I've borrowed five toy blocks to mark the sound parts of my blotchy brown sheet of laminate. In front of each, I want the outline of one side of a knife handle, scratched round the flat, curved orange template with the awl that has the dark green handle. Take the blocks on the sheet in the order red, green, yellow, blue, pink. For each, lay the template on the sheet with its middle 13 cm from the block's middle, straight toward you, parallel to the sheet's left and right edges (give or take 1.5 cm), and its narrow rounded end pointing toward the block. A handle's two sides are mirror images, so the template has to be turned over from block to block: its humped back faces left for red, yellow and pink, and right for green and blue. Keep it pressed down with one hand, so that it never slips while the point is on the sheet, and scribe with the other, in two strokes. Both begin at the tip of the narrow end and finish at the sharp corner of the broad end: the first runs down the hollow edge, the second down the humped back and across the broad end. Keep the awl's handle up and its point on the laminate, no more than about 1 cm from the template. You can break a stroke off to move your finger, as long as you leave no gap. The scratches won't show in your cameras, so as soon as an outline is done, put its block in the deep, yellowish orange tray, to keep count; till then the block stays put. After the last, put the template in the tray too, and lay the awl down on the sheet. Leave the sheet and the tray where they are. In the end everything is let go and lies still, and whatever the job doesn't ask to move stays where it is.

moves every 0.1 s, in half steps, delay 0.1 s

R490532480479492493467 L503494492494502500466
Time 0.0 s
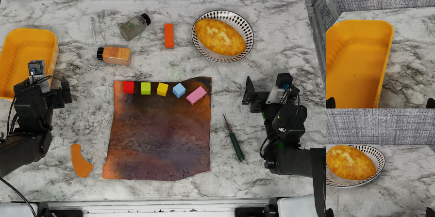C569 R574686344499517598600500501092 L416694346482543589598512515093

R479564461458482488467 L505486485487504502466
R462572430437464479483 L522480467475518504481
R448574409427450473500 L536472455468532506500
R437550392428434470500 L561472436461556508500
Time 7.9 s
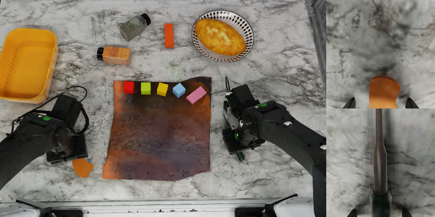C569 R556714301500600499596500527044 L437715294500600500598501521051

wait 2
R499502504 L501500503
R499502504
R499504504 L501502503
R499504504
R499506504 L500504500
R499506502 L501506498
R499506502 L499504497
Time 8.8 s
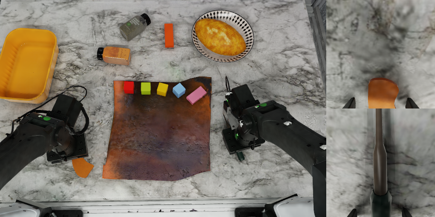C569 R556714301500600499596500527044 L437715294500600501598500521051

R499506502 L499504496
R499506502 L499504496
R499506502 L499504496
R499506502 L499504496
R499506502 L499504496
R499506502 L499504496
R499506502 L499504496
R499506502 L499504497
R499506502 L499504497
R499506502 L499504497
R499506502 L499504497
R499506502 L499504497
R499506502500500500460 L499504497
R499506502500500500460 L499504497
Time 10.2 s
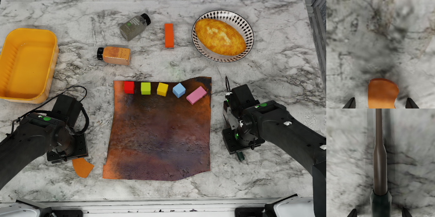C569 R556714302500600500596500527033 L437715295500600501598500521051

R501506498498500499478 L499504497
R499506496498500499484 L499504497
R499506496498500499484 L499504497
R499506496498500499484 L499504497
R500506494 L499504497
R500506494 L499504497
R501498492 L499504497
R501492490 L499504497
R503470486494496498490 L499504497
R504448480494492498490 L499504497
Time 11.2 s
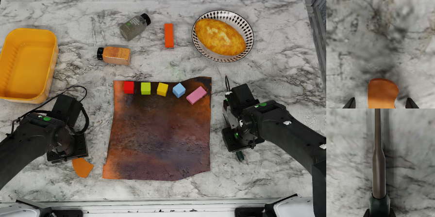C569 R556714302500600500596500527016 L437715295500600501598500521051

R496426486496474501490 L499504497
R487412496501456503490 L499504497
R471426505499428502490 L499504497
R460448508497408501490 L499504497
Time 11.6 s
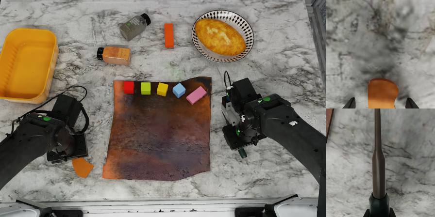C569 R554706303500600500593500538016 L437715295500600501598500521051

R449466506496392499490 L499504497
R447476506496386499490 L499504497
R446478505496384499490 L499504497
R445474507497384501490 L499504497
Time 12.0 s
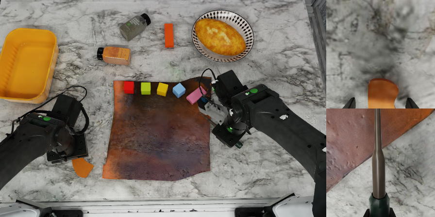C569 R547702306500600500569500573016 L437715295500600501598500521051

R445476507498386499490 L499504497
R447476506498386499490 L499504497
R448478504498386499490 L499504497
R448480504496386499490 L499504497
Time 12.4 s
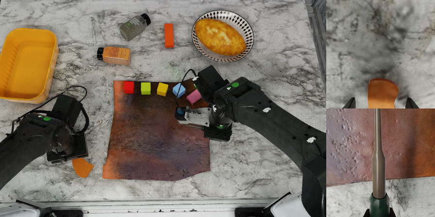C569 R536700309499600501514499599016 L437715295500600501598500521051

R448482504496384499490 L499504497
R449484502496384499490 L499504497
R449484500496386499490 L499504497
R449484500496386499490 L499504497
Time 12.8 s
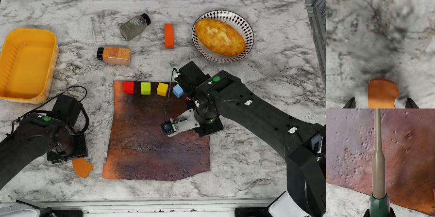C569 R526700312499600501461499592016 L437715295500600501598500521051

R446488505498394499490 L499504497
R444492509500400500490 L499504497
R448506510503424503490 L499504497
R453518514504444506490 L499504497
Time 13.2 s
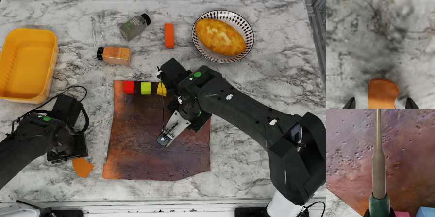C569 R517700315498600502425497566016 L437715295500600501598500521051

R473540504501470504490 L499504497
R486558497497488501490 L499504497
R501556485494496498490 L499504497
R508552475491498497490 L499504497
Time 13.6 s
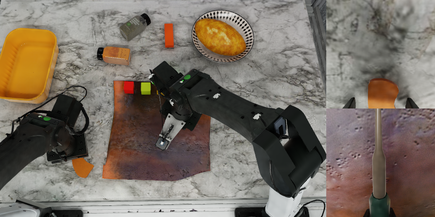C569 R513707317497600503414496551016 L437715295500600501598500521051

R510530476491498497490 L499504497
R510514478492498497490 L499504497
R506504481492498497490 L499504497
R506500481492498497490 L499504497
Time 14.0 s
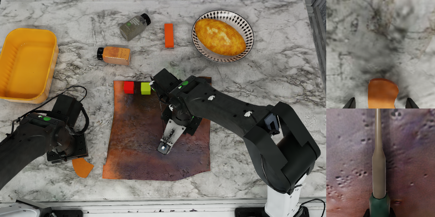C569 R514713315499600501414499551016 L437715295500600501598500521051

R506500481492498497490 L499504497
R506500481492498497490 L499504497
R506500481492498497490 L499504497
R506500481492498497490 L499504497
R506500483492498497490 L499504497
R506500483492498497490 L499504497
R506500483492498497490 L499504497
R506500483494498498490 L499504497
R504500487 L499504497
R503500492 L499504497
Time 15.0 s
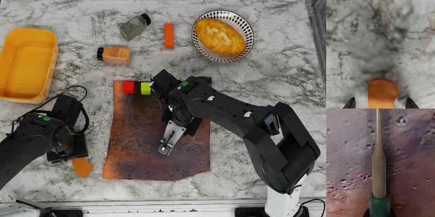C569 R514713314499600499413500550016 L437715294500600501598500521051

R504500493 L499504497
R503500492 L499504497
R503500492 L499504497
R504500493 L499504497
R502500494 L499504497
R503500497 L499504497
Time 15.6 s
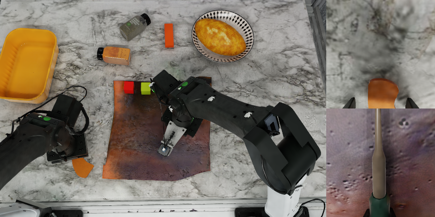C569 R514713314500600499413500550016 L437715294500600501598500521051

L499504497
L499504497
L499504497
L499504497
R501500496498500499528 L499504497
R503500497498500499528 L499504497
R503494497498500499523 L499504497
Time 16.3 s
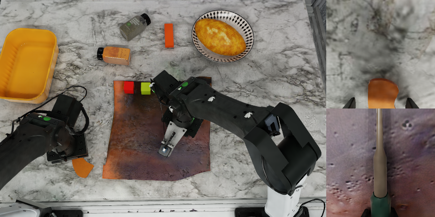C569 R515713313501600497413502549031 L437715294500600501598500521051

R493490508 L499504497
R494464506503504503500 L499504497
R495438509505506504500 L499504497
R491418514507522504500 L499504497
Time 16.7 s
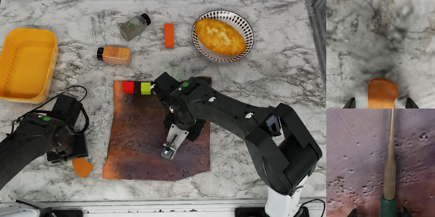C569 R516713310502600493413505549043 L437715294500600501598500521051

R480398527514538509500 L499504497
R471406537516564510500 L499504497
R470422539515584511500 L499504497
R473458537511602506500 L499504497
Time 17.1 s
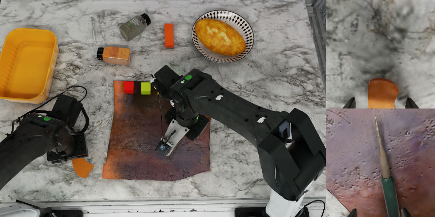C569 R516702308502599490424508564043 L437715294500600501598500521051

R475482536506612502500 L499504497
R475484538506614502500 L499504497
R472486539506614502500 L499504497
R475490538504612499500 L499504497
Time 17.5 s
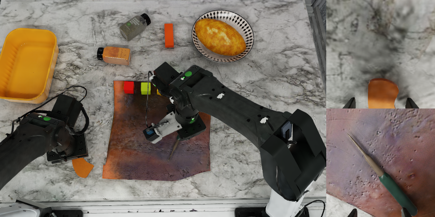C569 R516700307500599487463512592043 L437715294500600501598500521051

R477490539503612499500 L499504497
R478490541503612499500 L499504497
R477488543503612497500 L499504497
R477488543503612497500 L499504497
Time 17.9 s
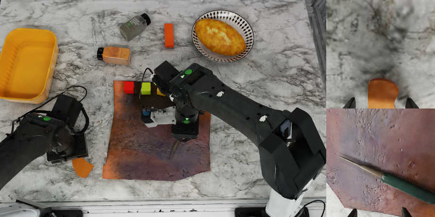C569 R515699306498598482514518597043 L437715294500600501598500521051

R475490542502612494500 L499504497
R475490542502612494500 L499504497
R475490542503610492500 L499504497
R477490543503610492500 L499504497
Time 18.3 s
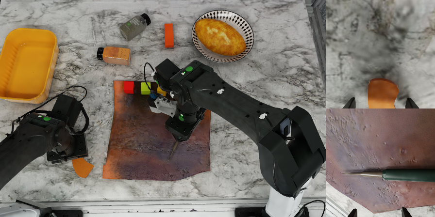C569 R515699305496598478562519576043 L437715294500600501598500521051

R477490545501610492500 L499504497
R478490546501610490500 L499504497
R476490547500610487500 L499504497
R477492545500610487500 L499504497
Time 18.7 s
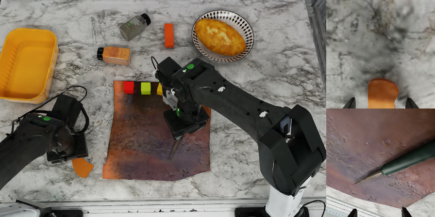C569 R515698305494596474592515535043 L437715294500600501598500521051

R478492546501610485500 L499504497
R481492544501606485500 L499504497
R480492546499604485500 L499504497
R485498544501590485500 L499504497
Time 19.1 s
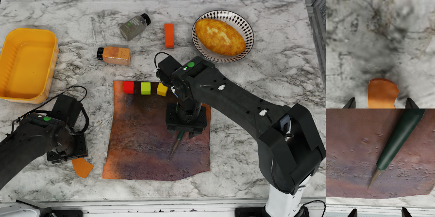C569 R514697304491595471599506491043 L437715294500600501598500521051

R489504540501576485500 L499504497
R490506541507548492500 L499504497
R492506544511526497500 L499504497
R491504546515512501500 L499504497
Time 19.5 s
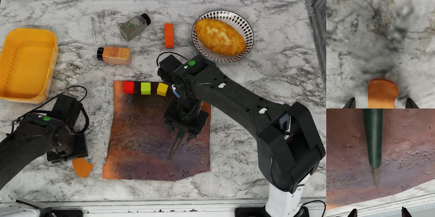C569 R514697303489594468589495455043 L437715294500600501598500521051

R491504546516508501500 L499504497
R491504546516506503500 L499504497
R491504546516504503500 L499504497
R491504546516504503500 L499504497
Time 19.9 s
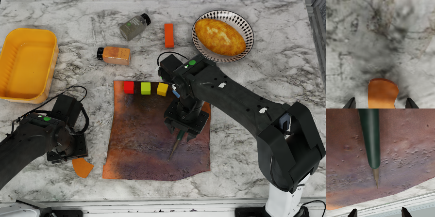C569 R514697303489594468588494452043 L437715294500600501598500521051

R490504543516502503500 L499504497
R488500536516500503500 L499504497
R491498527512500502500 L499504497
R497500516508500501500 L499504497
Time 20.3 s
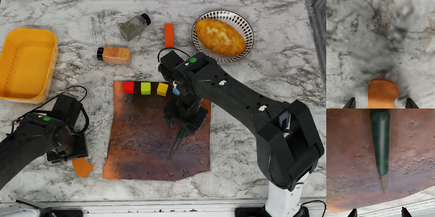C569 R513698307487595472587498451043 L437715294500600501598500521051

R500500506 L499504497
L499504497
L499504497
R501500496 L499504497
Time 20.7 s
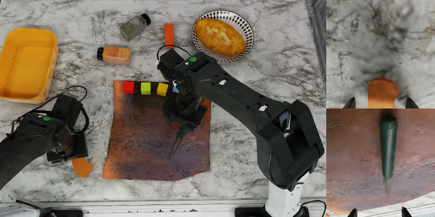C569 R512698309487596475587499451043 L437715294500600501598500521051

R501500496 L499504497
R501500496 L499504497
R501500496 L499504497
R501500496 L499504497
R501500496 L499504497
R501500496 L499504497
R496510505503496503500 L499504497
R494522513508494507500 L499504497
R494542513508492507500 L499504497
R496558513508492507500 L499504497
R499564508507492504500 L499504497
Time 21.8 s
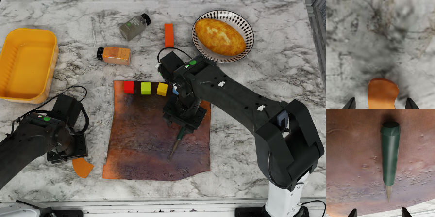C569 R512701309486596477588501452043 L437715294500600501598500521051

R501568503503494503500 L499504497
R503558497500496500500 L499504497
R504546493498496499500 L499504497
R502528494498496499500 L499504497
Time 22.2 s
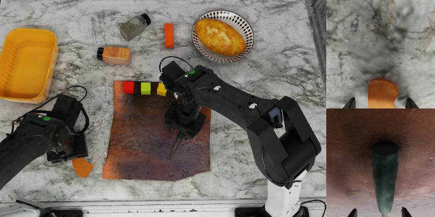C569 R514710308487596476588500453043 L437715294500600501598500521051

R503518492497496497500 L499504497
R502512494 L499504497
R501510496 L499504497
R503508497 L499504497
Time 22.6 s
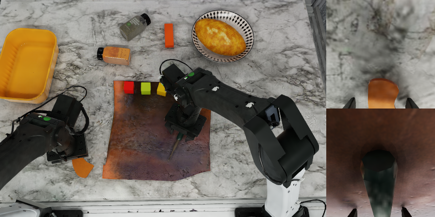C569 R514712307487596475588499453043 L437715294500600501598500521051

R503508497 L499504497
R501508496 L499504497
R501508496 L499504497
R501506498 L499504497
R503506499 L499504497
R503506499 L499504497
R503506499 L499504497
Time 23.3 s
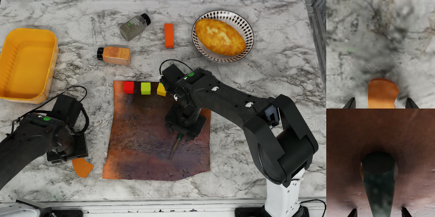C569 R514713307487596475588499453043 L437715294500600501598500521051

R503506499 L499504497
R503506499 L499504497
R503506499 L499504497
R503504499 L499504497
R501504498 L499504497
R501504498 L499504497
R503504499 L499504497
R503504499500500500460 L499504497497500501460
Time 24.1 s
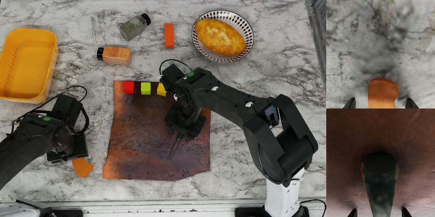C569 R514713307488596475589499454043 L437715294500600501598500521051

R503504499500500500460 L499504497497500501460
R503502497499500497478 L501504498498500499466
R503496499500500500489 L501500496496500499472
R504496499500500500489 L501500496496500499472
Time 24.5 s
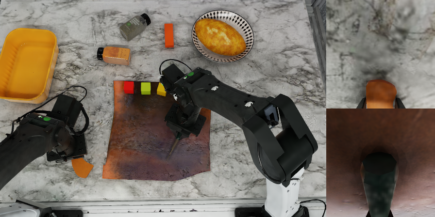C569 R514713308487596474589499454012 L437715295499600501598500521029

R504498499500500500489 L499500496497500501472
R503498499 L498500493
R501498496 L499500491496500501490
R504494495499500497490 L500484494
R506490494 L499470496498500499490
R505466497501500498490 L502452494497504501490
R504442501504498501490 L507434498497508501490
R500420513515490505490 L533430526500520500490
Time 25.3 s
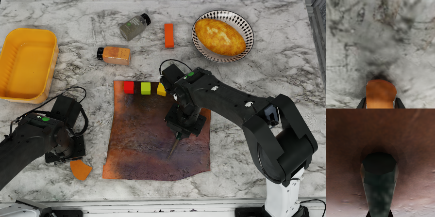C569 R515712307489596474589498454012 L437713293499600499598501521029

R492400529528482511490 L554436546498532499490
R489392547551466519490 L585450567498550499490
R489388559570454525490 L604464579497564501490
R489390566586444527490 L620472589498570499490
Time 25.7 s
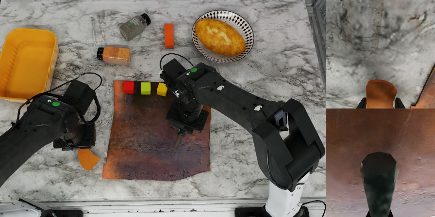C569 R516705310489598483593504463012 L447705301499600500600501504029

R488398568597438524490 L625474593500570500490
R488398568603440520490 L617486592505558497490
R488392568606442519490 L606498586508548496490
R489380570609448515490 L575518565506532496490
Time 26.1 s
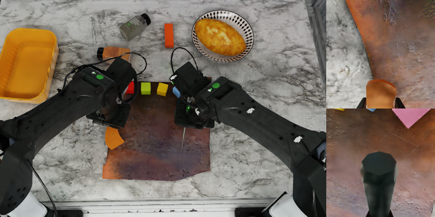C569 R518696315482597516598519496012 L468703316500600502596500471029

R489370570614452513490 L556532553506520496490
R489366566614460511490 L525542525503510499490
R490364560615464509490 L510544508500504500490
R494388549601472508490 L503530499497502501490
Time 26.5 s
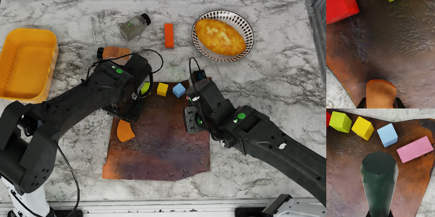C569 R522688319474583549595513528012 L474710322500600502593500463029

R496410539587478506490 L496522494
R497438520558486509490 L499512497497502503490
R496456505536492512490 L500506500
R491446508526496517490 L502504501
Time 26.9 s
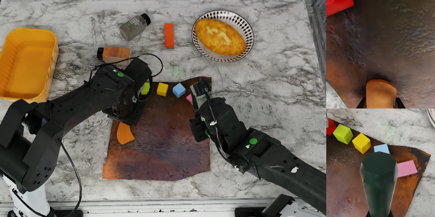C569 R525688320471569566591498542012 L474713320500600501593501463029

R483436513523498518490 L501502503
R479430518523498520490 L501502503
R479430518523498520490 L501504503
R479430518523498520490 L501504503
